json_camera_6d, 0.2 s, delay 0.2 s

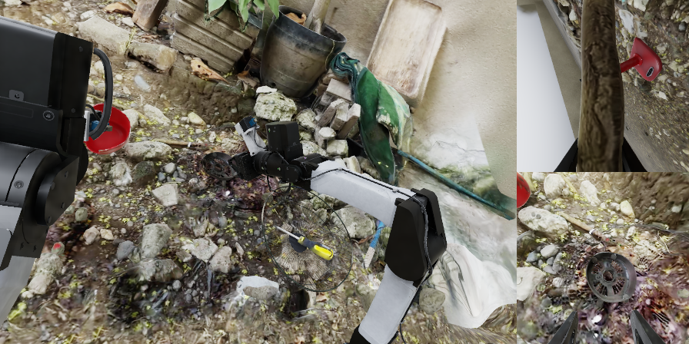R -52 -36 834, -64 -12 76, 74 -38 56, 52. L -323 -69 320, -85 -34 41, -22 93 30, 34. Camera 725, 34 -63 -70
{"right": {"position": [-0.052, -0.036, 0.834], "rotation": [-0.217, -0.918, -0.331, 0.736, -0.377, 0.562], "gripper": 0.052}, "left": {"position": [-0.323, -0.069, 0.320], "rotation": [0.483, -0.166, 0.860, -0.222, 0.927, 0.303], "gripper": 0.034}}

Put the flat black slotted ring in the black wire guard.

{"right": {"position": [-0.097, -0.021, 0.860], "rotation": [-0.311, -0.937, -0.160, 0.803, -0.349, 0.483], "gripper": 0.050}, "left": {"position": [-0.304, -0.063, 0.335], "rotation": [0.515, -0.331, 0.791, -0.026, 0.916, 0.401], "gripper": 0.000}}
